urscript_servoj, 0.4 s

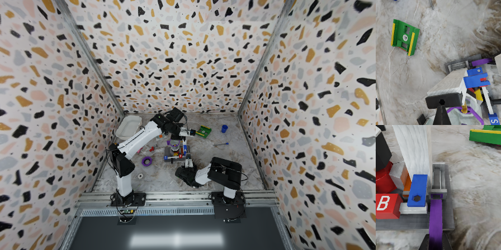R joints 70 101 30 17 52 47, 233 -63 29, 87 6 -49, 7 -100 1, 13. L joints -43 112 116 -67 8 59, 318 -32 239, 24 -43 -87, -92 18 -34, 0. Camera -138 -48 898, 64 -2 -77, -1 -100 1
servoj([1.2134, 1.7610, 0.5173, 0.3038, 0.9104, 0.8200]) # right
rq_move(219) # right
servoj([-0.7539, 1.9496, 2.0226, -1.1721, 0.1428, 1.0366]) # left
rq_move(255) # left

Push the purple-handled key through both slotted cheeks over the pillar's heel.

rq_move(255) # right
servoj([-0.7463, 1.9153, 1.8908, -1.0485, 0.1462, 1.0225]) # left
